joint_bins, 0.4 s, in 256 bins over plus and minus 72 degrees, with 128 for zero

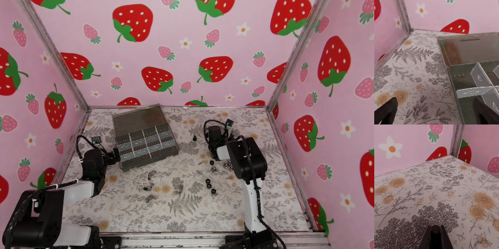R joints 16 130 67 32 50 21, 526 -295 41, 73 -59 -33, -61 -79 5, 13. L joints -1 83 24 35 -13 -4, 383 332 105, 90 20 -39, 21 -98 -2, 95. Camera -106 -53 892, 63 -1 -78, -1 -100 0

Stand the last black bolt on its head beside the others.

128 131 128 131 128 128 0 128 128 128 128 128 128 255
